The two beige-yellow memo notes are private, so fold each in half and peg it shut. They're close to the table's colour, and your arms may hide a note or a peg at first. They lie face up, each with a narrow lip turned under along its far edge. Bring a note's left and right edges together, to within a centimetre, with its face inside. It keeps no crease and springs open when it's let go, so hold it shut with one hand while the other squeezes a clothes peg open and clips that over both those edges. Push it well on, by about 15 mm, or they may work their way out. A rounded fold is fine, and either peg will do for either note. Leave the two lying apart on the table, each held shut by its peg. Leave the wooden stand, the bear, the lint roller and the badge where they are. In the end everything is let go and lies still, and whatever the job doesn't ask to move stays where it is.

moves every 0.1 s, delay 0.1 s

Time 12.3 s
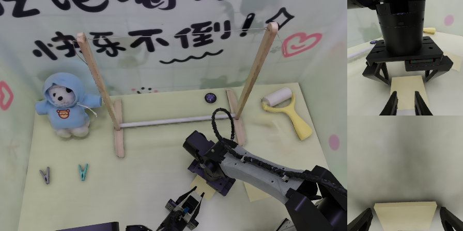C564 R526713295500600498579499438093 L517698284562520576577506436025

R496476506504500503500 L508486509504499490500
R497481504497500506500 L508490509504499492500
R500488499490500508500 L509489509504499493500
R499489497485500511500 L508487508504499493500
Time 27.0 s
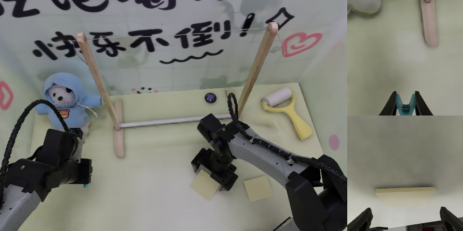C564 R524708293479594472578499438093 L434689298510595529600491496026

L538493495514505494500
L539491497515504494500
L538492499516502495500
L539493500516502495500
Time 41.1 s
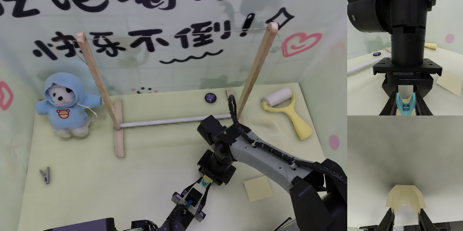C564 R523708293477594475581504441034 L521688289560511580580501440026

hold
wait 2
R500500500500500500492 L500501500500500500493
R500499500500500500492 L500502500500500500493
R500499500500500500486 L500502500500500500489
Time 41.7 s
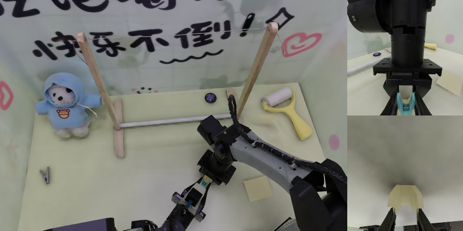C564 R523708293477594475581504441029 L521688289560511580580501440023

R500499499500500500489 L500500500500500500492
R500499499500500500484 L500499500500500500490
R500499499500500500489 L500498500500500500493
L500499500500500500494
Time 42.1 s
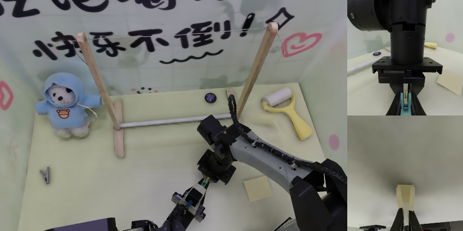C564 R523707293477594475581504441006 L521689289560511580580501440015

L500499500500500500494
hold
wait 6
L500500500499500499490
L500501500499500498490
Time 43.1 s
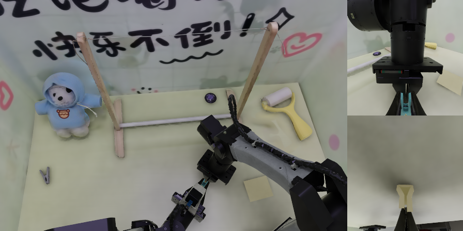C564 R523707293477594475581504441002 L521689289560511580580501440015

L500504500
L500507500
L500511500
L500515500
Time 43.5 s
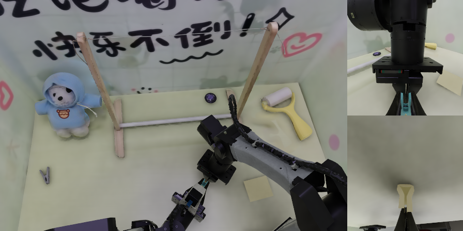C564 R523707293477594475581504441002 L521689289560511580580501440015

L500513500
L500511500
L500509500499500497490
L500510500
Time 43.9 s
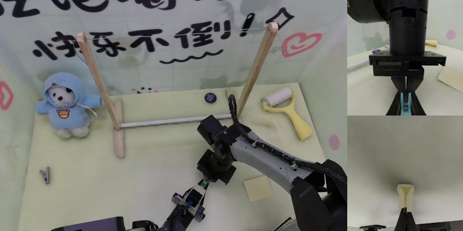C564 R523707293477594475581504441002 L521693289560511580580501440015

L500511500
L500509500
L500508500
L500506500
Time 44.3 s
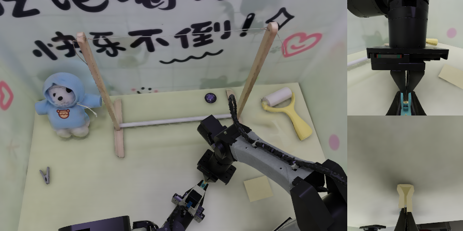C564 R523707293477594475581504441002 L521695289560512580580502440015

L500504500
L500503500
L500503500
L500504500
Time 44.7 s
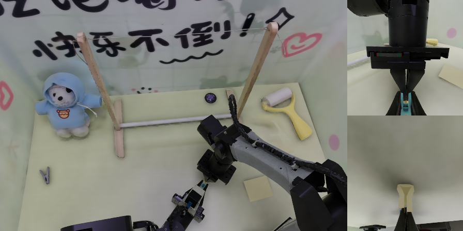C564 R523707293477594475581504441002 L521695289560511580580501440015

L500504500
L500502500
hold
hold
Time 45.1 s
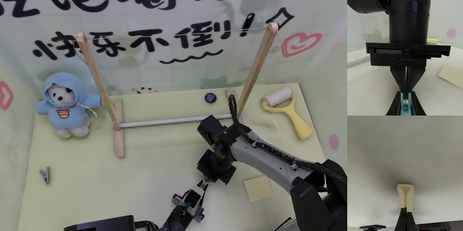C564 R523707293477594475581504441002 L521696289560511579580499440015

hold
hold
R500500500500500500496 L500501500500500501530
L500500500500500500530
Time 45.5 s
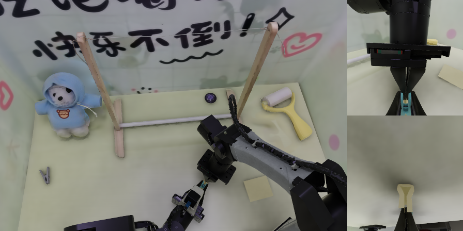C564 R523707293477594475581504441002 L521696289560511579580499440019

L500500500500500500521
hold
hold
hold
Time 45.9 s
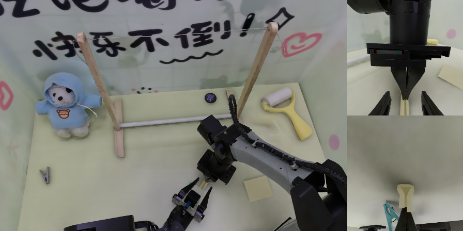C564 R523707293477594475581504441001 L521696289560511579580499440043

L492497490500500501507
L485493480500500501507
R499499502503501503499 L476486476495497502505
R499498504505501505500 L473473477490495501500
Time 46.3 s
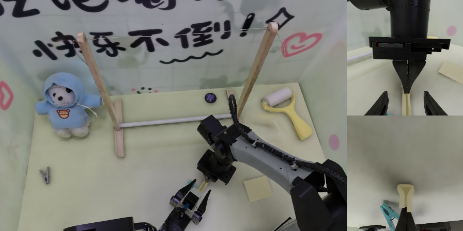C564 R523707293477594475581504441001 L518698286560513579580501439050

R496497505507501508500 L467469487485490501500
R492497506507501509499 L459479494480488505500
R489498507507501510500 L449501500478488512500
R488498509507501510499 L443515502476489516500
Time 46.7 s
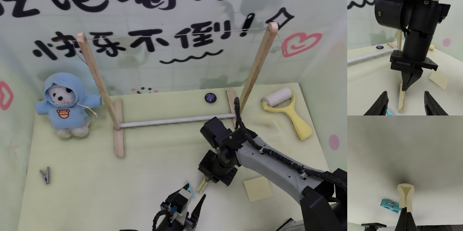C564 R523706293472594481580512442001 L512682282557519580582486445051

R490499508506501508500 L452521501481491516500
R489499509505501508500 L452521504482492515505
R488499509505501509500 L452516505482493513505
R489499509505501509500 L453509506483493511500
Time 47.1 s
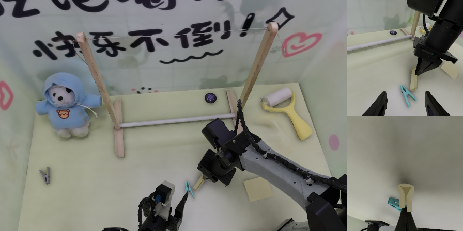C564 R521705295466593487579521442001 L499684283548539579588484455054

R488498508505501509500 L453502505483493508500
R486498509506500509500 L453504504483494508500
R485498508506500509500 L449506505482495509500
R485498509506500509500 L448506505482495508500
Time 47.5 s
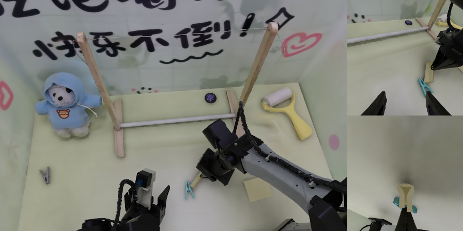C564 R519705296461592491578527443001 L486683287539553575592482465055

R484498509506500509500 L449505503483496508500
R484498510506500509500 L450506501483497508500
R487498508504500508500 L465506497487500507500
R487498508504500508500 L466506497487501507500
